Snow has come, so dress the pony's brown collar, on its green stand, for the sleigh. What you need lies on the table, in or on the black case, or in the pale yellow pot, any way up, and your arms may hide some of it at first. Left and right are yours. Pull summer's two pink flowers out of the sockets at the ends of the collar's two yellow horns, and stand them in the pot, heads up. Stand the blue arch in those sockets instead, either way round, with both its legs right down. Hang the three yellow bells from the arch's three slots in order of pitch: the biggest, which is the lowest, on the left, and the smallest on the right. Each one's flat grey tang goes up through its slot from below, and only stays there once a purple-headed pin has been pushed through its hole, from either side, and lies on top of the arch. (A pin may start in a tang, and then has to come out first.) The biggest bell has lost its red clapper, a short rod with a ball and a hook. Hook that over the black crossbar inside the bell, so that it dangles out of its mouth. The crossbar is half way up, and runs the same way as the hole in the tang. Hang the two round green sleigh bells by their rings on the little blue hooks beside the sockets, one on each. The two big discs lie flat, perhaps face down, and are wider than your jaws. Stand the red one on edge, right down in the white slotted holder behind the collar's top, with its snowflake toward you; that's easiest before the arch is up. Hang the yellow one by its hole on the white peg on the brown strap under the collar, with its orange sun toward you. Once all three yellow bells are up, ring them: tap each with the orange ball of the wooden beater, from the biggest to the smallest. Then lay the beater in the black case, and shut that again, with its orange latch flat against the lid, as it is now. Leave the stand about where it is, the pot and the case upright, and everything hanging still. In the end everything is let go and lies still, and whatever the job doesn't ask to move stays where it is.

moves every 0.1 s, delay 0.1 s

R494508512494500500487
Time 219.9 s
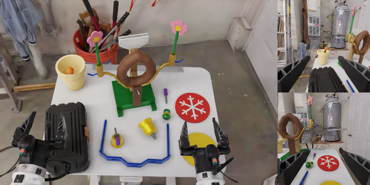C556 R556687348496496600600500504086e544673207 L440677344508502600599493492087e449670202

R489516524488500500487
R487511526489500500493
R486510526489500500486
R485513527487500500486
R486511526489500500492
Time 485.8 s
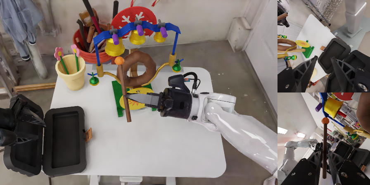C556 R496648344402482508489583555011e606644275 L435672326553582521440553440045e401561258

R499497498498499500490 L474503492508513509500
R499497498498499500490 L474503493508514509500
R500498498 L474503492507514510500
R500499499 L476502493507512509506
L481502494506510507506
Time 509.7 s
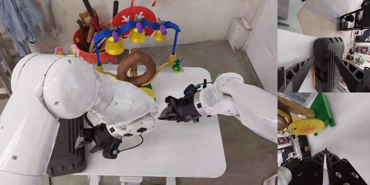C556 R525701355434574512573567487000e608624284 L462706328432572488429431488063e469594311

hold
hold
hold
R486501498500500502500 L496495501501496499500
R471503496500500504500 L493491502502491496500
R461503493500499505500 L492488503503490495500
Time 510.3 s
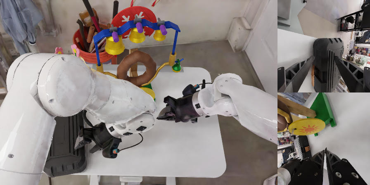C556 R519701354432572512571569487000e608625285 L460704328435574485428433482063e466592312

R475502494 L495492502502494497500
R475502494501500503500 L495492501502494496494
R468503495501501504500 L494490501502492495494
R462504492500499504500 L492487503503490495500
R476502495 L495493502502494496500
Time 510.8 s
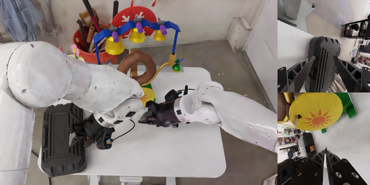C556 R504702351428568513567574488000e604629289 L457699328443580479427440468058e457585311

R477502495500499503500e494512504 L493491503502492495500e492485494
R472503496501500504500e491516505 L490487502503488494500e486481492
R468503494501500504500 L485484506504486494493
R469502494501500504500 L487487503503486492493
R471502495501500504500 L487489503504486492495
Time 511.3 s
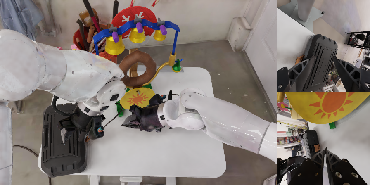C556 R490703349424563514562578489000e599635293 L453694330458587473429450451052e447578307

R473503494500500503500 L487490504504485492500
R475502495500500503500 L486492503504485492500
R477502496500499503500 L485493504505484492500
R484505497 L486495503504484491500
R489507498501500501500e493511501 L485495504504483491500
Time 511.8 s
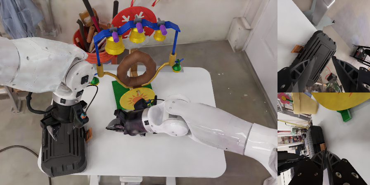C556 R479705347420559514558581489000e594639296 L446690332481594472440466428051e431573302

R492508499e495510499 L485497504504483491500
R493507499 L485498504504483491500
R495506500 L485500504504483491500e475498486
R495506499 L485501504504484491500e476499486
R496506499500500501500 L485503503504485492500
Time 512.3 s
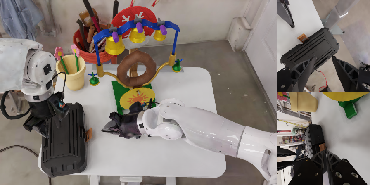C556 R476708346420558515557581490000e592643296 L438689334505597477461481410051e416573294

R496505499 L487505503504484492500
R498505499 L487506503504485492500
R497504498 L487507503504486492500
R498503498 L488508503503486492500
R499502499 L488510503503486493500
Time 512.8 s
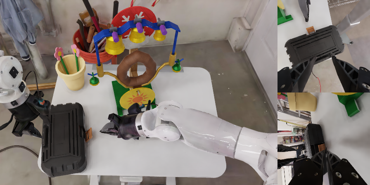C556 R474709346419557515556582490000e591644296 L432693335524596488484492402051e403577287

L487512504504486493500
L487513503504485492500
R499501499 L487516503503485491500
R499501499 L487518504503485492500
L490521502502489495500
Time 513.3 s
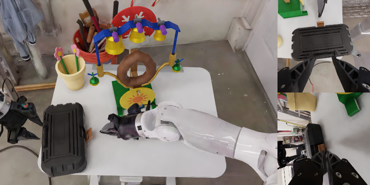C556 R474710346419557515556582490000e590644296 L426700338539592504511499401051e394584281

L494520500501494497500
L497514500501497498500
L499511501
L500510501
L500510500
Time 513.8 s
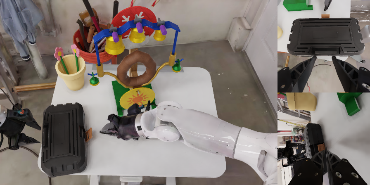C556 R474710346419557515556582490000e590644296 L424708338542591507517500401051e391589281

L500508501
L500507501
L500507501
L500507501
L500506501
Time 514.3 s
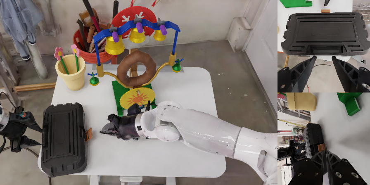C556 R474710346419557515556582490000e590644296 L424712338542591507517500401051e391591283

L500503501
hold
hold
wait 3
R491503498 L502505499
R482505497500501500500 L503511499
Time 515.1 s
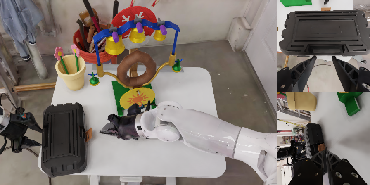C556 R473710346419557515556582490000e589644297 L424713338541591508517501401051e391593284

R479501495 L504509498
R481497496 L504504499
R483495497 L503501500
R484493498
R488495499
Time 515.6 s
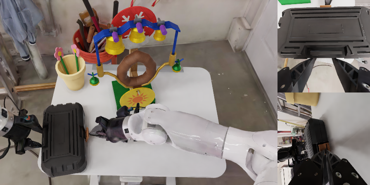C556 R464710344420558515557582489000e585647299 L425716338541591508516501401051e392594286

R491496500
R496498500
R498498500e499504498
R511490502500501501514e510499493
R524482503500500501507
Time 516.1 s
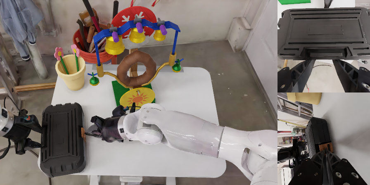C556 R463708344419557515556582489004e585646299 L426716338541591508517501401051e392593285

R523484505
R517470504500500500532 L493488499
R517457502500500500535 L486476498
R510468504501500500522 L486474499
R502489501501500500505e503501497 L492479499
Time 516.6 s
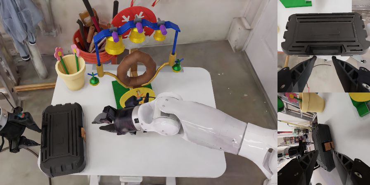C556 R473694346420557516556582489040e592641296 L422708337542591508517501401051e390590281

R500499498e500505497 L495483499
R499499499 L495487499
L496489499
L497491498
L497493499
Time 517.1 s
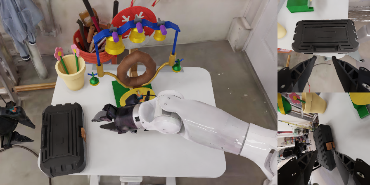C556 R473694346420557516556582489040e593641296 L421701337541591508517501401051e390586277

L497494499
L497493499
L497493499
L498496499
L499499499
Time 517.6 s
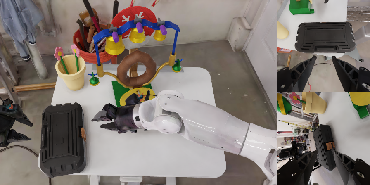C556 R473694346420557516556582489040e593641296 L420698337541591508517501401051e389585275

L499500498
hold
hold
hold
hold
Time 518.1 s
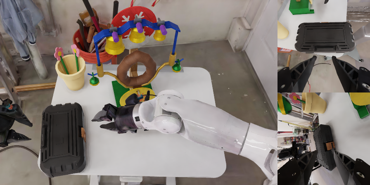C556 R473694346420557516556582489040e593641296 L420698337542591508517501401051e389585275

hold
hold
hold
hold
hold
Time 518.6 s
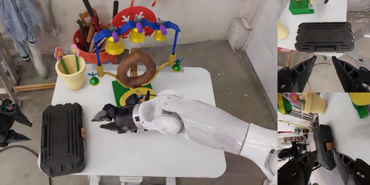C556 R473694346420557516556582489040e593641296 L420698337542591508517501401051e389585275

hold
hold
hold
hold
hold
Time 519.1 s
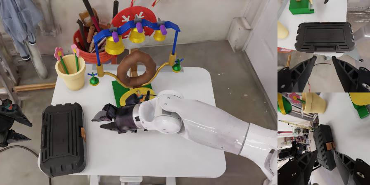C556 R473694346420557516556582489040e593641296 L420698337542591508517501401051e389585275

done
